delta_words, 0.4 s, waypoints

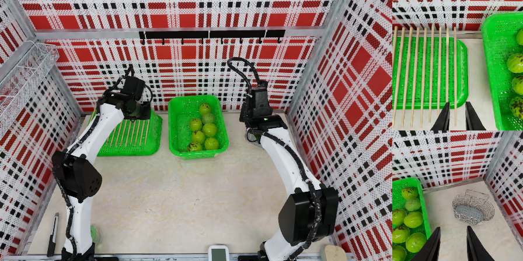R 215 601 596, 22 54 81, 96 1 -26, 31. L -232 676 654, 1 80 59, 100 -1 0, 18. Camera 903, -1 77 64, 100 1 0

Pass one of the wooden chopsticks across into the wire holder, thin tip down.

R right 2 near 3 tipnear 1 cw 1 close 1 L left 4 down 6 near 9 tipnear 2 ccw 1 tipleft 1 close 1
